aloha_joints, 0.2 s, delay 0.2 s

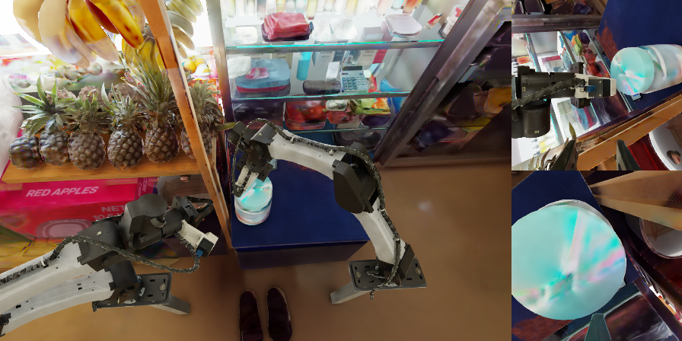R joints 49 132 114 -58 -1 -98, 327 14 688, 14 18 -97, 53 82 23, 0. L joints -61 42 33 -21 -7 88, 159 133 825, 53 -69 -49, -28 41 -87, 33. Camera -135 11 1463, 53 -2 -85, -6 -100 -1
[-1.058, 0.735, 0.582, -0.366, -0.127, 1.532, 0.35, 0.864, 2.306, 1.988, -1.019, -0.011, -1.704, 0.00]

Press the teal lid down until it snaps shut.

[-1.058, 0.735, 0.582, -0.366, -0.127, 1.532, 0.36, 0.874, 2.509, 2.266, -1.321, 0.000, -1.693, 0.00]
